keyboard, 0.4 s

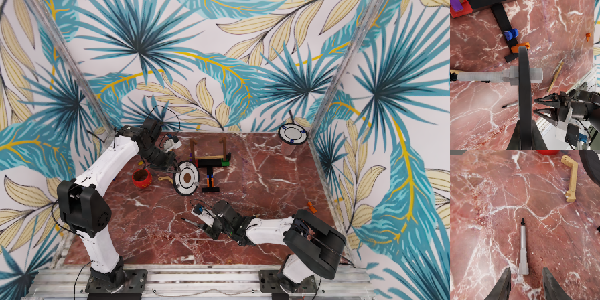R -73 847 309, -69 64 32, 40 -2 92, 37. L -173 702 457, 57 82 -2, 78 -55 -31, 9. Camera 911, 2 78 63, 100 -2 0

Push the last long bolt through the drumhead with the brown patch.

L> w1 x9
